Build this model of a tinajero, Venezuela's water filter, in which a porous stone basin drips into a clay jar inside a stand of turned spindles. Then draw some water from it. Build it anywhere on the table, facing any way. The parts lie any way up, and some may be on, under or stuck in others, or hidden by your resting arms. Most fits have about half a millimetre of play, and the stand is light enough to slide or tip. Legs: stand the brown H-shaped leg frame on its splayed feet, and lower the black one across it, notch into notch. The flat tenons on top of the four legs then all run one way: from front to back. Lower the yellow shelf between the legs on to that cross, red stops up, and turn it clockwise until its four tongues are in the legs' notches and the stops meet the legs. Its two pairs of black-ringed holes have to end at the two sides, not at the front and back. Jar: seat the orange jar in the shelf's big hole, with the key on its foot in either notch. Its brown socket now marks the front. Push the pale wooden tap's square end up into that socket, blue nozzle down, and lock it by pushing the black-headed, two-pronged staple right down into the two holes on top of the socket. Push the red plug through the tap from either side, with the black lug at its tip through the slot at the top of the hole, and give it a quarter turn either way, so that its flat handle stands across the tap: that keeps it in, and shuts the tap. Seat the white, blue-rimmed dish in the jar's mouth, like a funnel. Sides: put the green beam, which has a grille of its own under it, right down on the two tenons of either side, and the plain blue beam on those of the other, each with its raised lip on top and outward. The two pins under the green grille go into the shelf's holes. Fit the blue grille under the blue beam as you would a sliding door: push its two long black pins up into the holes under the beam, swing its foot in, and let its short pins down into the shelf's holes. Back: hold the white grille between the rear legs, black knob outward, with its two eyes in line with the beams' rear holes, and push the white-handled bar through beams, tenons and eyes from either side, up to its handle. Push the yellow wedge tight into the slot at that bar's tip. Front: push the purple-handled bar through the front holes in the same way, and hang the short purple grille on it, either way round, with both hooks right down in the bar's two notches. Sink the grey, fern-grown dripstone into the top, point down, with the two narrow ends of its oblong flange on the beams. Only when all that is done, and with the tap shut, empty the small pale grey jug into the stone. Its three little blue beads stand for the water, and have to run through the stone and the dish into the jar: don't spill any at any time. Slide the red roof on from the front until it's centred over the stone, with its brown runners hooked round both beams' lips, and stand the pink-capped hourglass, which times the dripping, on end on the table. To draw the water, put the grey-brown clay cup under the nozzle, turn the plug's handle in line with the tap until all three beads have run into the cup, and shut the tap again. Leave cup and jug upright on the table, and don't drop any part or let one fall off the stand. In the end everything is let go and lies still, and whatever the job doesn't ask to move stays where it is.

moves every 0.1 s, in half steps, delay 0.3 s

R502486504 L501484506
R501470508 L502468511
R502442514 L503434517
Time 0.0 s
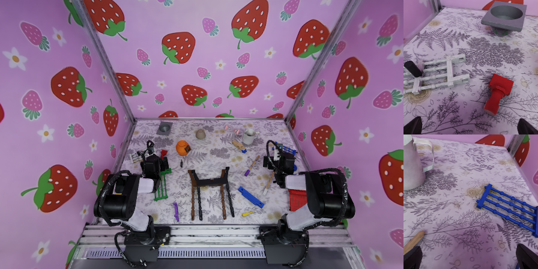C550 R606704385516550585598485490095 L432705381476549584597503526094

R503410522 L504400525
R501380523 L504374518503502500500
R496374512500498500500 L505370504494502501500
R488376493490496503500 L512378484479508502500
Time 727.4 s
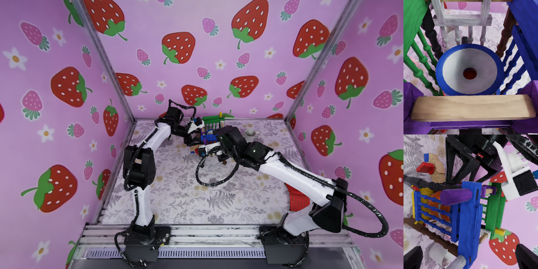C550 R518648372467557575482418554094 L502673395584553510512501401073

L503490502
L503492502
L500494503
L500496503
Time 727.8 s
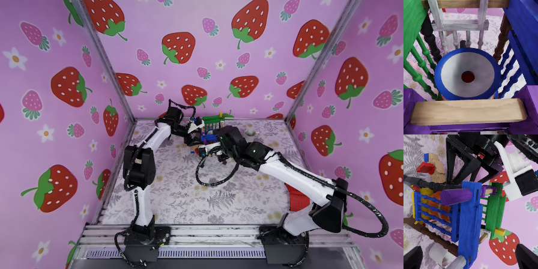C550 R518648372467557575482418554094 L502672395586551510511501401073

L500496503
hold
hold
hold
hold
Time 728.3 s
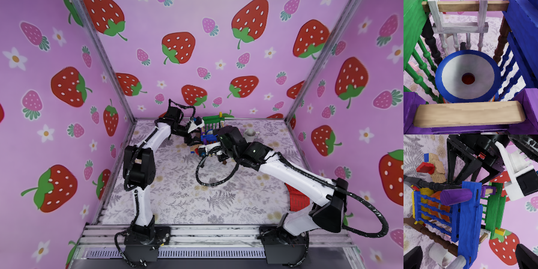C550 R518648372467557575482418554094 L502671395586550510511501401073

hold
L490498500
L481494499
L478490496
L475488494
L466480492
L461474489
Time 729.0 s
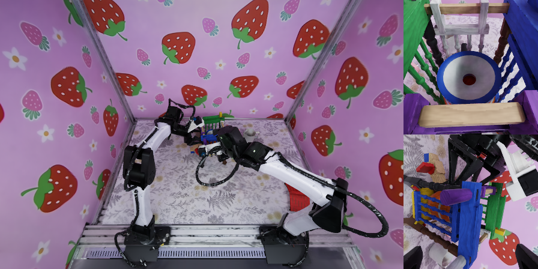C550 R518648372467557575482418554094 L502671395586550510511501401073

L453476493500498503521
L448482496499494504521
L443498500498484506513
L439508505500476510500
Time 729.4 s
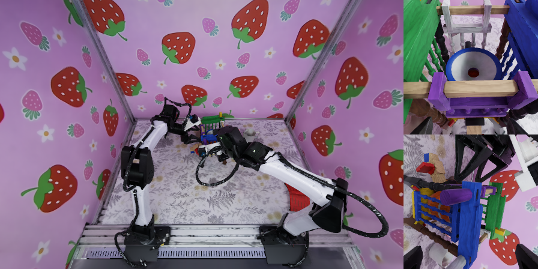C550 R518648372467557575482418554094 L496668396585551512513502401082

L429524512501466513500
L423540523498458516500
L420552535498450516500
L419556542498446516500
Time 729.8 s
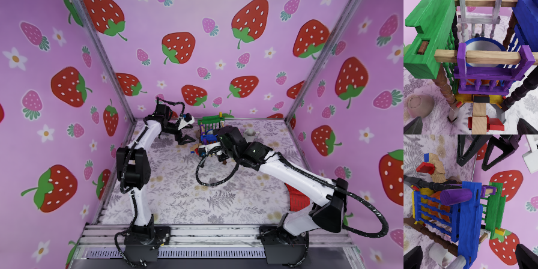C550 R518648372467557575482418554094 L488668397583552519522501402093

L418552547501444516500
L419544552503444512500
L417538556504442511500
L414536556506442509500
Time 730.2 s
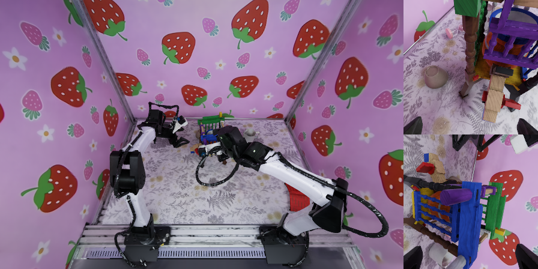C550 R518648372467557575482418554094 L476677401573559535544500410093

L414532556507440508500
L412530555508440506500
L411526556509440502500
L410524558509440502500
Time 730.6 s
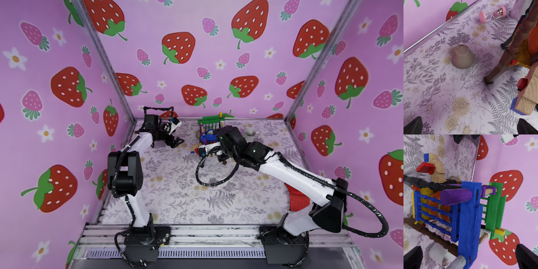C550 R518648372467557575482418554094 L465684408559562552566501425093

L409524560510440500500
L409534560508440499500
L414548556505442496500
L419556550504446495500
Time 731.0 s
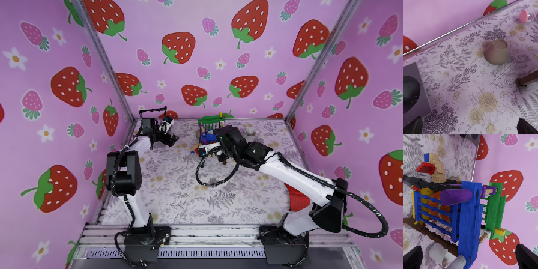C550 R518648372467557575482418554094 L454686415543559568583503445093

L432552539502454497500
L441542533504460498500
L449536529504466498500
L455536524503472500500
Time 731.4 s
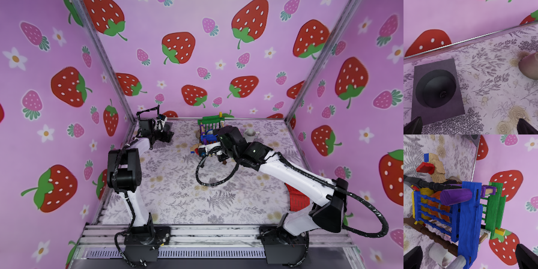C550 R518648372467557575482418554094 L444690423528556578594502466093

L459536519501476498500
L464532516502480501500
L471528516502482501500
L475528517502484501500
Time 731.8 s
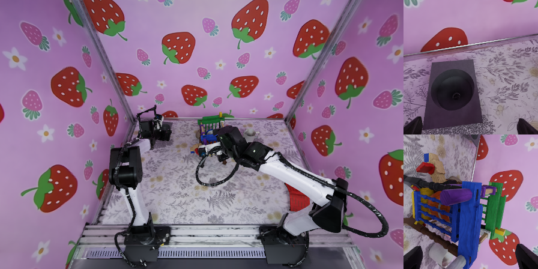C550 R518648372467557575482418554094 L440693426520554582597500476093

L480530517502484501500
L483530520500484503500
L484522518502486504500
L484514515502488504500
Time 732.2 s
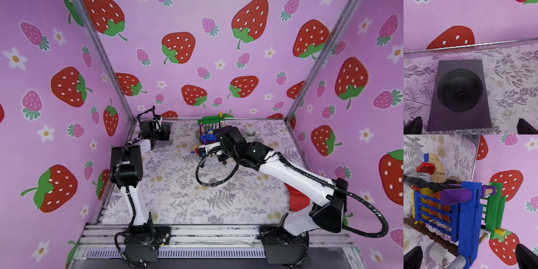C550 R518648372467557575482418554094 L438695428517553583598499481093

L484510511502492504500
L488510509502492504500
L488512509502494504500
L488514506502494504500
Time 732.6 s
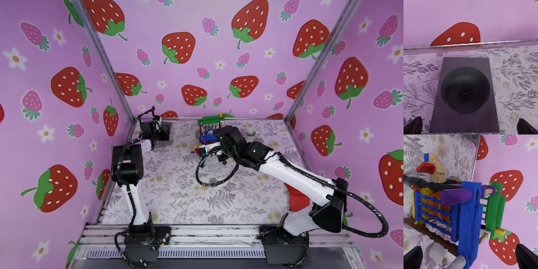C550 R518648372467557575482418554094 L437696429514553583599498485094

L491514506502494504500
L493508502
L497504500
L501504498
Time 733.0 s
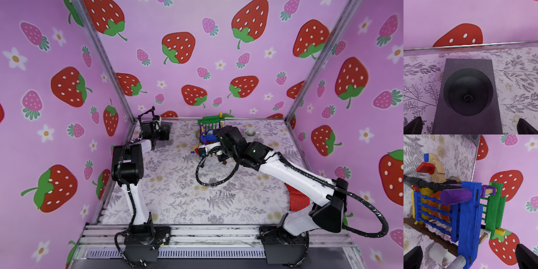C550 R518648372467557575482418554094 L436697430511553584599500487094

L502506497
L504508495
L504508495
L504508495
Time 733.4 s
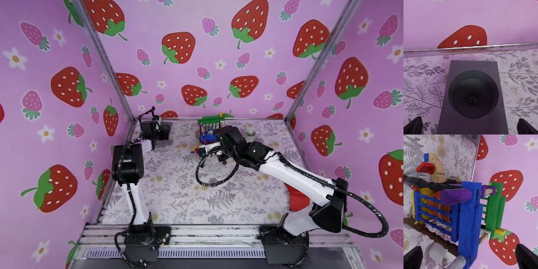C550 R518648372467557575482418554094 L435697431509551585599501489094

L504508495
L502508494
L502506497
hold
hold
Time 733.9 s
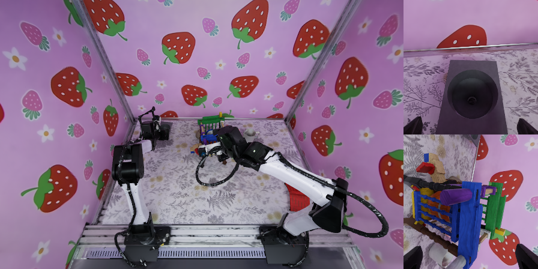C550 R518648372467557575482418554094 L435697430510552585599501488094

hold
L501506508
L501510516
L502512524498500499500
L503504532
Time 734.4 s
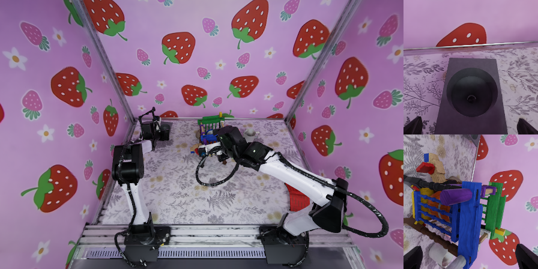C550 R518648372467557575482418554094 L435698430510552585599501488094

L503492537
L503492537503502500500
L502498534
L502504531
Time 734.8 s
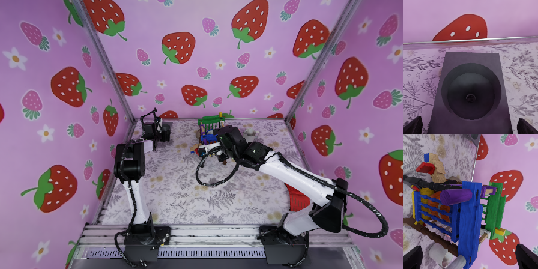C550 R518648372467557575482418554094 L436703433510554584599500488094

L502502521
L503500520
L503496520
L502494524
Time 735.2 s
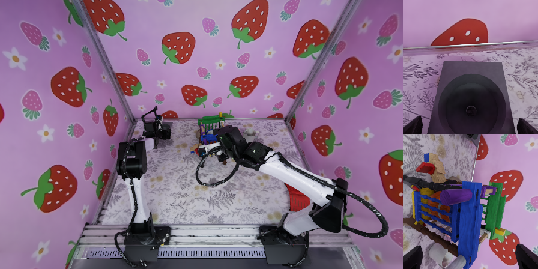C550 R518648372467557575482418554094 L436704437511554584599500488094

L502496524
L502498521
L502500521
L500496517
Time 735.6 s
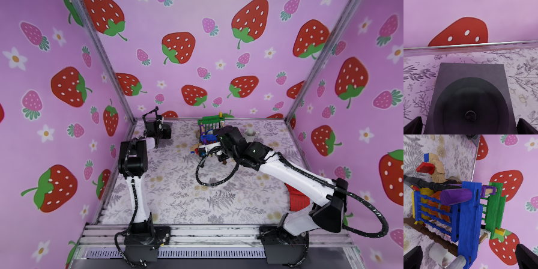C550 R518648372467557575482418554094 L436705439511554584599500487094

L501494513
L500490510
L498488509
L498488509
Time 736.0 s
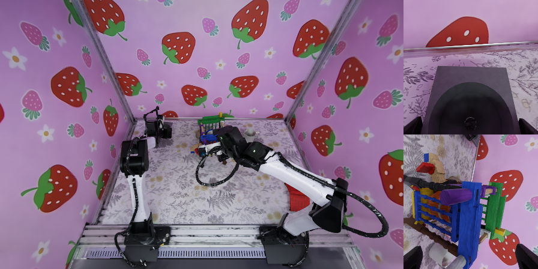C550 R518648372467557575482418554094 L437707441511554584599500487094

L500490507
L500492507
L500496503
hold
hold
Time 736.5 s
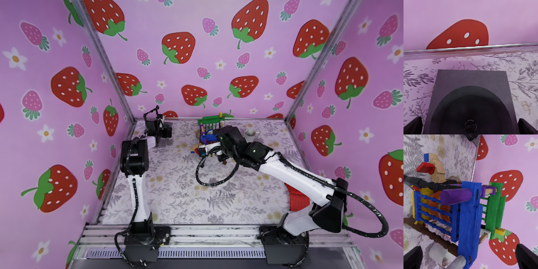C550 R518648372467557575482418554094 L437706442511553584599500487094

L500502500500500500460
L500500500500498500460
L499500502500498500460
L499500502500500500460
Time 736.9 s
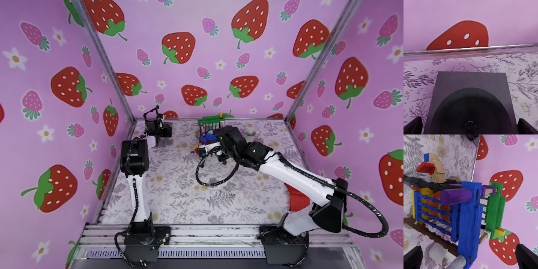C550 R518648372467557575482418554094 L437706442511553584599500487083

L500500500500500500460
hold
hold
hold
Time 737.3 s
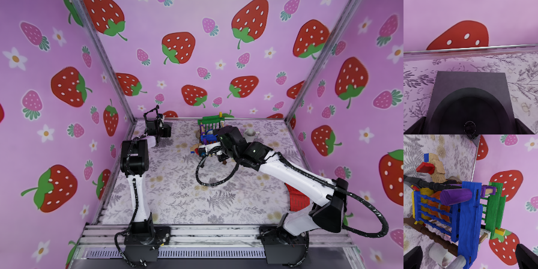C550 R518648372467557575482418554094 L437706442511554584599500487084

hold
R504488495498500503500 L498484499
R509474492495500504500 L498466499
R515462493489500512500 L497446498
R520456500484502518500 L494424498
R525466506477502525500 L499398492502500501490
R526480509470500527500 L502370484502500504490
R516494502475498521500 L501368488506500505490
R510502500473496520500 L511352486510500507490
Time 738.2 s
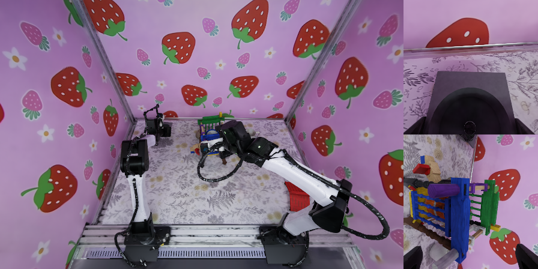C550 R521641373464558573489419558094 L437705441511558581599499488084

R507508500473496520500 L521352478508500509490
R510506507471496523500 L529358467506500509490
R514510515472500524500 L535358459504500511490
R509516514471498526500 L534360453504498511490
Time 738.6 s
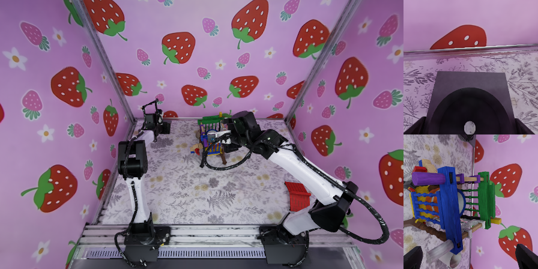C550 R525639375458561567498425566094 L438694439509562578599500488084

R506522512469498525500 L534364450503496512490
R498522509474496518500 L520390463506496509490
R500518510476496519500 L520394460507494510490
R503516510476498522500 L522398454506492509490
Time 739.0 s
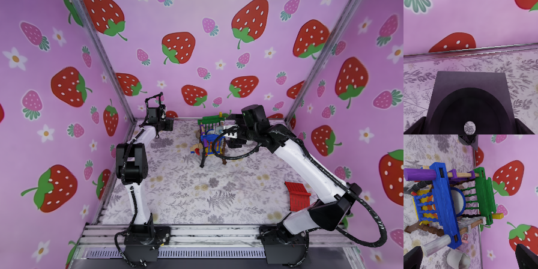C550 R530638379452561563509433573094 L445682433507565575599504487084

R513516517475500524500 L528388446507490510490
R506516512479498519500 L522390459511492506490
R506518512477498521500 L524384458515492506490
R508520513476498522500 L522384454515490506490
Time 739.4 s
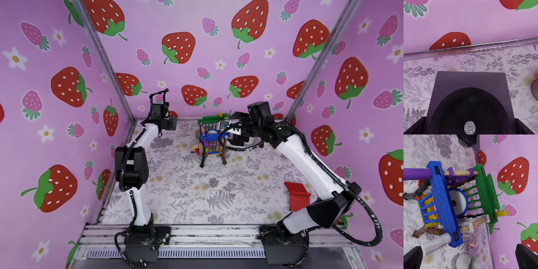C550 R533638381447561558517440578094 L451676426504569572599508487084

R517520517474500525500 L528386446514488508490
R508520513479500519500 L519396457514490505490
R508522513477498521500 L522392457516490505490
R511522513478498523500 L522394454519486504490
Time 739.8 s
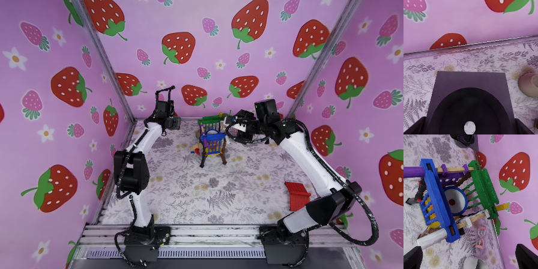C550 R538639384442560555524448582094 L458668420500569572599512489084

R521524518475500527500 L526390445519484504490
R515524516480500520500 L518400456520486503490
R511532516479498522500 L520394455522486501490
R514538515477498525500 L520394455524484501490
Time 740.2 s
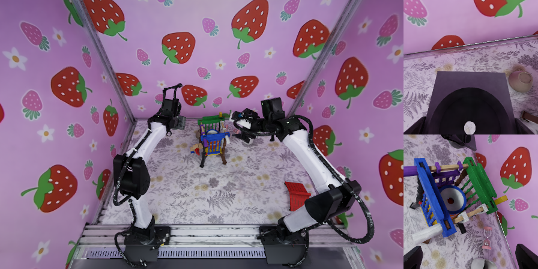C550 R542639386438558552531457585094 L465661415495568573598516491084

R525544521474500528500 L527390450526482499490
R520540517479500522500 L515400459524484498490
R514540515481500523500 L518398459528484496490
R515542513481500526500 L518398459530480493490
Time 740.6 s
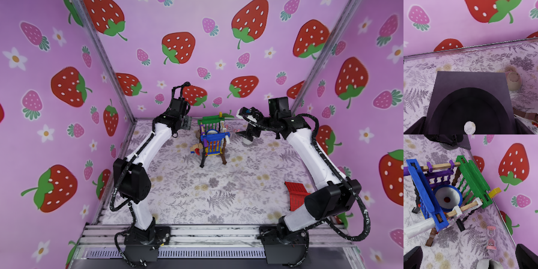C550 R548640389433555551538466586094 L473654409492565576598519494084

R525546516479502529500 L527394453533478492490
R521540515482502521500 L518402461529482491490
R512540514485500521500 L520400463532482487490
R505546514485498521500 L520404465533480485490
